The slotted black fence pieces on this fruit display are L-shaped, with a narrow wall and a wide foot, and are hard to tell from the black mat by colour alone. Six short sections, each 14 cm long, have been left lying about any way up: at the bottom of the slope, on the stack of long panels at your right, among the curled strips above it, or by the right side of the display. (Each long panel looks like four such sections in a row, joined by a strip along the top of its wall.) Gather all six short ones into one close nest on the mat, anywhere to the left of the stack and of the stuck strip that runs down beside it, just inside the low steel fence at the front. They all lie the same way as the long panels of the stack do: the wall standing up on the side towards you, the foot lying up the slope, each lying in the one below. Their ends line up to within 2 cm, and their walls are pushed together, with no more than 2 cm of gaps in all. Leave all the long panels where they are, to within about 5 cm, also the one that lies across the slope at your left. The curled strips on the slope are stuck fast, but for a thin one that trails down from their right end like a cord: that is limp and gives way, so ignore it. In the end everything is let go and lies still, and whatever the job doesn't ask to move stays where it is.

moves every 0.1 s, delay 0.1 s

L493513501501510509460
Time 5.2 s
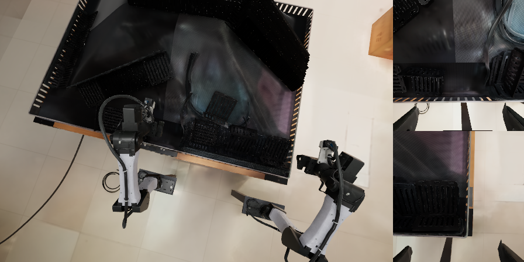C578 R622709263512588546597499477092 L452706304514587548597499474092

L487526501503519518460
L482533501504532529473
L477531499506540536491
L476528499505547541500
L476528499503550544500
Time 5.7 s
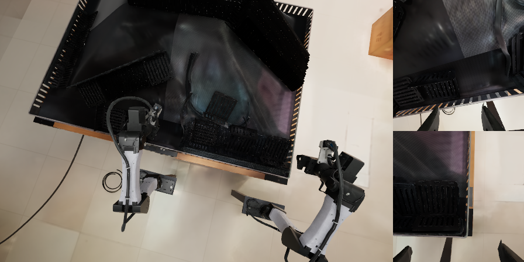C578 R622709263512588546597499477092 L447721305504589546577526442045

L476528501500552546500
L476528502497552547500
L478527503495549544500
L479526504493546541500
L483525507493541536500
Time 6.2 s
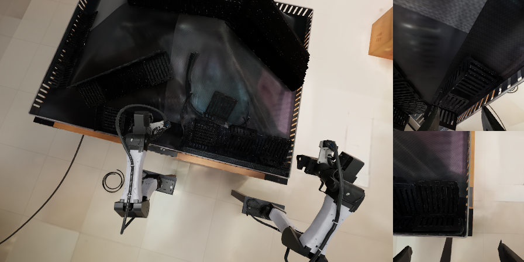C578 R622709263512588546597499477092 L439734307487588545517547413045

L485524511493536531500
L490515507494524522500
L494507503496515513500
L497500502499508507500
L499498503500504504500
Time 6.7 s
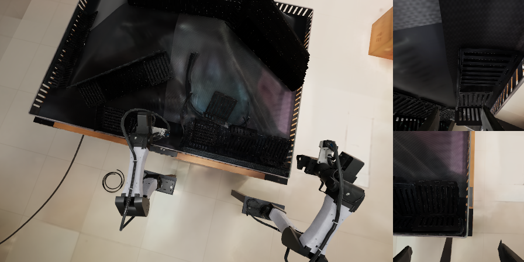C578 R622709263512588546597499477092 L435742309478586545473539412045

L500498502501502502500
L500498502
L501499502
hold
hold
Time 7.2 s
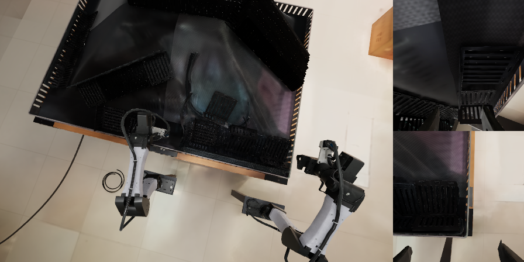C578 R622709263512588546597499477092 L435742310477586546470539413045

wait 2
L498509508499500502500
L495518515499499504500
L492529518497498504500
L490534515495498504500
L489532513496499503500
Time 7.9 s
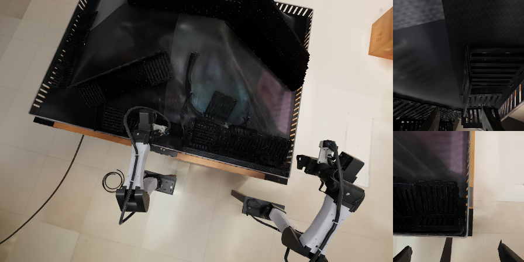C578 R622709263512588546597499477092 L434747316474584547469539413045

L488530512497499502500
L488525508497499501500
L488521505497499501500
L492512501497499500500
L495505498
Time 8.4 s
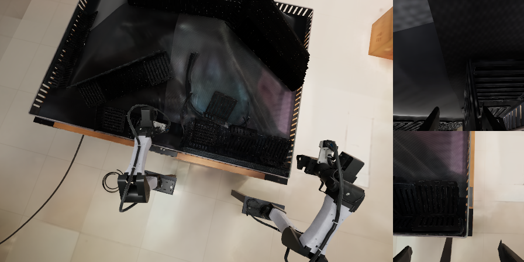C578 R622709263512588546597499477092 L432757321472584546467537413045

L496502497498498499460
L496502498498498499460
L496502498498498499480
L497501501
L497501502
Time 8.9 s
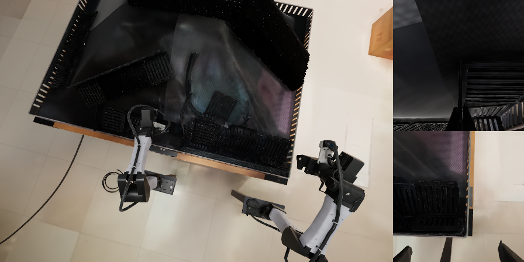C578 R622709263512588546597499477092 L431757319471585544468535412004

L497501502
L497501502
L497500502
L497501502
L497501502
L498500502
L498501502
L497500502
L497501502
L498501502
L498501502
L497501502
L497501502
L498501502
L498500502
L498501502
L498500502
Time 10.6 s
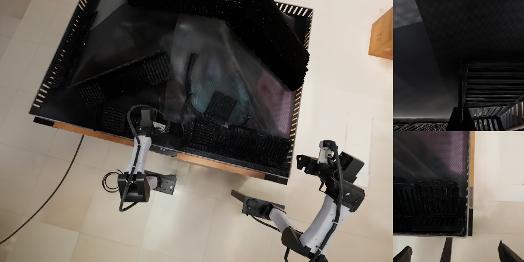C578 R622709263512588546597499477092 L431757319471585544468535412004

L498500502
L503492507502500499497
L508484511503500499497
L511470518506497495497
L512458524510493492497
L506451526514479480497
L500450524515466469497
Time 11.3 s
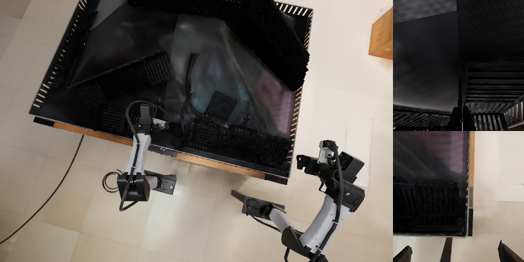C578 R622709263512588546597499477092 L433747325474584547476542412004

L494454521515456460497
L488457519515449456497
L485465511513446453497
L483470504511446451497
L482480494507445450497
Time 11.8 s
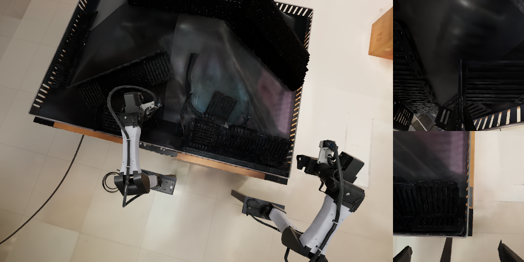C578 R622709263512588546597499477092 L426734329485587547543549424004

L484487489505446450497
L487495485502447450497
L490499483500447450497
L492502482497447450497
L494505482495448450497
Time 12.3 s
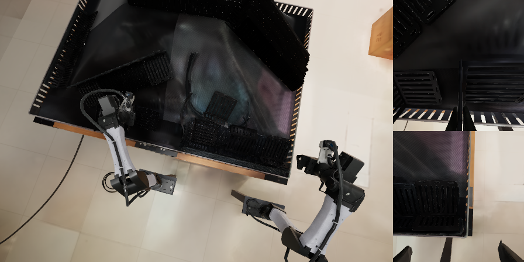C578 R622709263512588546597499477092 L417734320504590543598506479004

L497511481492448450497
L500515479489449450497
L504523475485449449497
L505527474483450450497
L507530473482453453497
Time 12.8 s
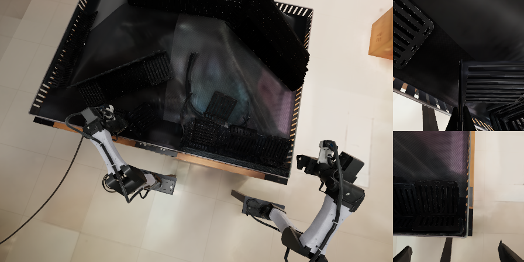C578 R622709263512588546597499477092 L413740310527587541576455546004

L508531472481456456497
L508530472486468468497
L507529473492480478497
L507517484497490487497
L504505495500495494497
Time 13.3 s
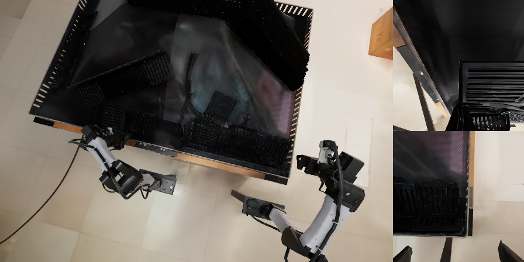C578 R622709263512588546597499477092 L414755296545581538524448582004

L503497502502497496497
L503497502502498497497
L504497502502498497497
L503497501502498497497
L502497501501498497497
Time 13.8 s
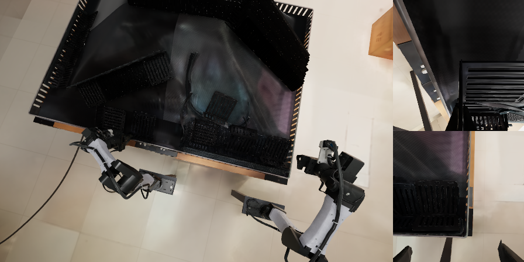C578 R622709263512588546597499477092 L414755297546580539522447582004

L501497501
L501498500
hold
hold
hold
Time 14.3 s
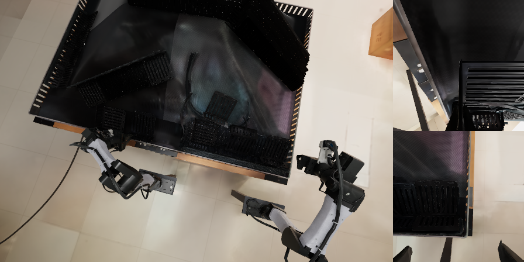C578 R622709263512588546597499477092 L415755297547579541520446581004

hold
L499512502
L499524505500501500497
L501532507
L504535508498501497497
L506529508497501497497
L509523509498502497497
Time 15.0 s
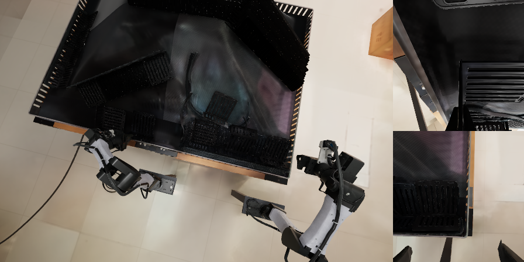C578 R622709263512588546597499477092 L413764299545579542520445581004

L508514507498502498497
L507509504498501498497
L506507502
L505506502
L505506502
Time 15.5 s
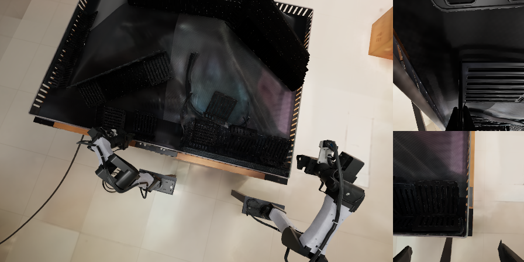C578 R622709263512588546597499477092 L414767300546579542519445582004

L505505502
L504505501
L502504500
L501502500
hold
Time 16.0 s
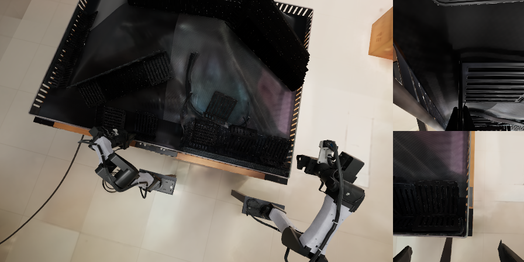C578 R622709263512588546597499477092 L415768301547578541520446582004

L500500500500501500514
L500500500500500500507
hold
hold
hold
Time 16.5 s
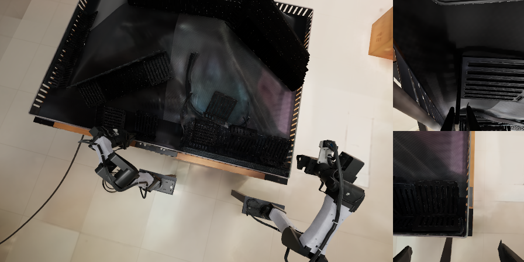C578 R622709263512588546597499477092 L415768301547578540520446582011

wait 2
L498490494
L496480487
L493466480
L484452479504501505500
L482460489507501508500
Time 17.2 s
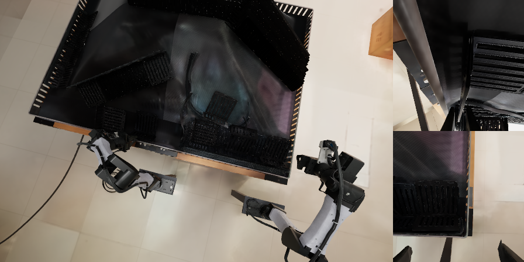C578 R622709263512588546597499477092 L417764295552577536516449585011

L484477497507502509500
L491489499504502506500
L492491498503501505500
L492491498502501505500
L492491498502500504500
